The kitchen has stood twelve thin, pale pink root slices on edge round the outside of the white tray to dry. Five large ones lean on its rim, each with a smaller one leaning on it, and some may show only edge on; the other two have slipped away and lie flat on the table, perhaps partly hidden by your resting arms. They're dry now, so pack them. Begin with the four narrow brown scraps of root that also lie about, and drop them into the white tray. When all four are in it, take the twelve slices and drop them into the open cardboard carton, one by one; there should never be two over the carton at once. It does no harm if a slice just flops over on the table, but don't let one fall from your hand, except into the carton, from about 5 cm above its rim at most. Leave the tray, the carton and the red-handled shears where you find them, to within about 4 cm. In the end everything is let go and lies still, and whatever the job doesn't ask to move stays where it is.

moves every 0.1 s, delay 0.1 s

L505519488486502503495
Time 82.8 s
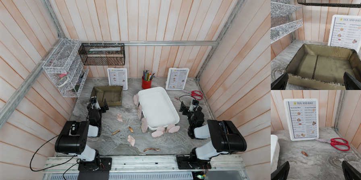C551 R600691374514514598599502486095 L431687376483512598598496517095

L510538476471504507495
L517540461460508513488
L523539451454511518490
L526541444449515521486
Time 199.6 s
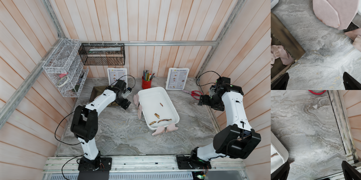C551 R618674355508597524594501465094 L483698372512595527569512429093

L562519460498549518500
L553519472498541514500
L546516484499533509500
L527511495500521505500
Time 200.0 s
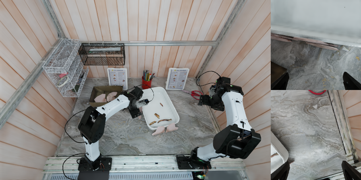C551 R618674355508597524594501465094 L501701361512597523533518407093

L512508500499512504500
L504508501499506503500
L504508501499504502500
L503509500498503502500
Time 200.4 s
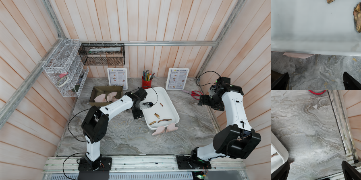C551 R618674355508597524594501465094 L505701360513597523522519404093

L503509500498503502500
L503508501498502502500
L502505500
hold
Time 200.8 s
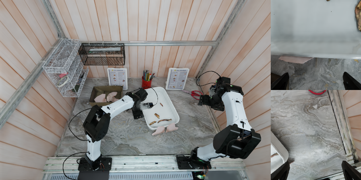C551 R618674355508597524594501465094 L505703360511597521520519404093

hold
hold
hold
hold
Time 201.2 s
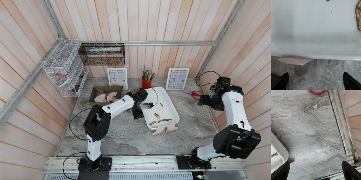C551 R618674355508597524594501465094 L505703360511597521520518404093

hold
L505509506502500498500
L510519513504499497500
L509527512502499498500
L504535506498499501500
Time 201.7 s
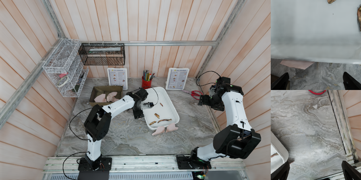C551 R618674355508597524594501465094 L506705362512597523520520404093

L500528501497499502500
L499518499
L499509498
L499507499
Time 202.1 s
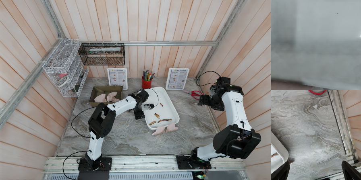C551 R618674355508597524594501465094 L507711363511597521519518404093

L499507498
L498506498
L499504498
L500502499
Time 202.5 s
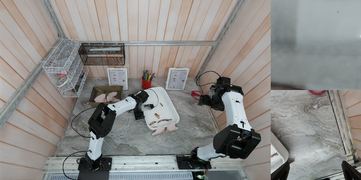C551 R618674355508597524594501465094 L507712363511597521519518404093

L501503501
L502506502501500499500
L500510500
L499514498499500500500
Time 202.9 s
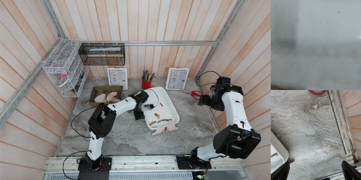C551 R618674355508597524594501465094 L507713363512597521520519404093

L499510499
L501505501
L501502500
hold
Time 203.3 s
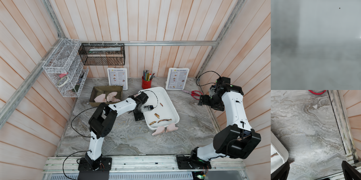C551 R618674355508597524594501465094 L507716363511597521520519404093

L501502499
hold
L501502499
hold
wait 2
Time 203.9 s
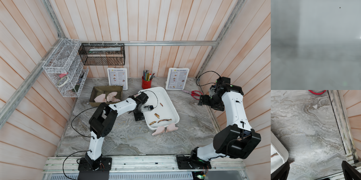C551 R618674355508597524594501465094 L507716363511597521520518404093

L500499500500500500476
L500499500500500500476
L500499500500500500486
L500499500500500500486
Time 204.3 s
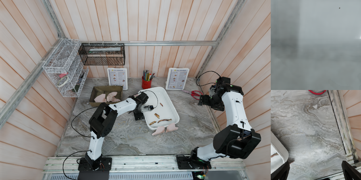C551 R618674355508597524594501465094 L507716363511597521520518404084

L500499500500500500486
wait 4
L491487497498499502490
L482474494496498503490
L479462495496499501490
L479453499497499499490
L473442509499501497490
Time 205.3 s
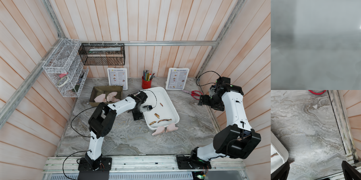C551 R618674355508597524594501465094 L503713361508599515521513403084

L468436517500502497490
L460439525500502498490
L454443528500503499490
L450454531500503499490
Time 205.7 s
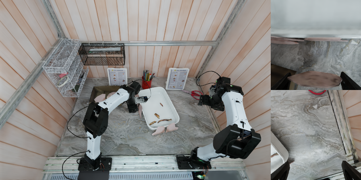C551 R618674355508597524594501465094 L494697370511598516524513404084

L448466534500504499490
L446487538499503500490
L445503541498504500490
L448516545500505500490
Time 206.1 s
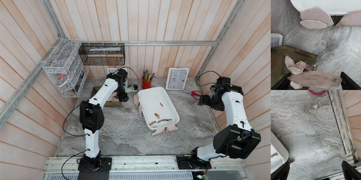C551 R618674355508597524594501465094 L477686385513597520527516405084

L451521550504506500490
L455529546504507500490
L459534543505507500490
L469532532503508502490
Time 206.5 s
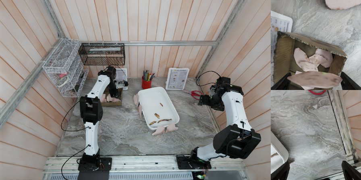C551 R618674355508597524594501465094 L458697400513597519527516405084

L478528522502508503490
L490513515502507502514
L496502510503505502511
L499496508504504501509
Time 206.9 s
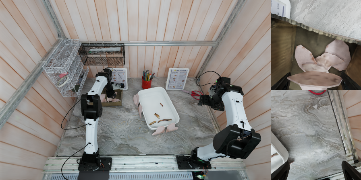C551 R618674355508597524594501465094 L453705404512598518523514404089

L499495505503503501500
L498496504503502501500
L498496503
L499496503
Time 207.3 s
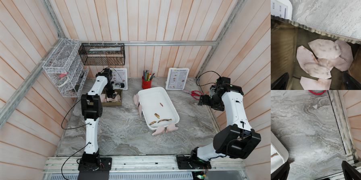C551 R618674355508597524594501465094 L453705405512598519521516404093

L498496502
L498497501
L498497500
L498497500
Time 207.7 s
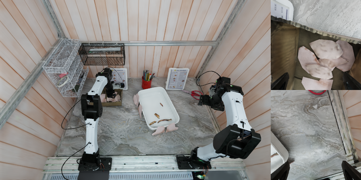C551 R618674355508597524594501465094 L453705406512597520520517403093

L499497499
L498497499
L499498499
L499498499
L499497499
L499497499
L500497499
L500498499
L500498499
